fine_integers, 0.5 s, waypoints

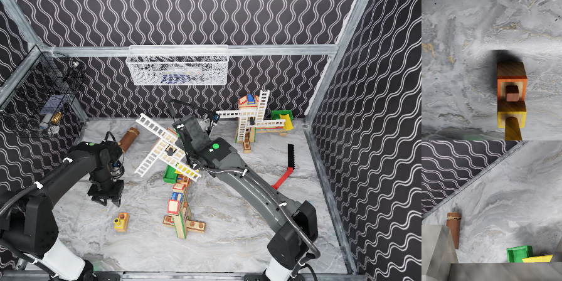R 388 -30 297, 75 24 -62, -25 -76 -60, 30. L 242 256 115, -22 2 -97, -3 -100 -2, 45. Camera -101 -108 914, 62 1 -79, 1 -100 -1
38752,-2984,29677,-23664,6765,-9924,2991,24249,25574,11458,-31028,404,3516,4545

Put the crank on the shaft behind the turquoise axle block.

38763,-2972,29755,-23684,6741,-9991,0,23548,24031,8549,-31136,139,4132,4522
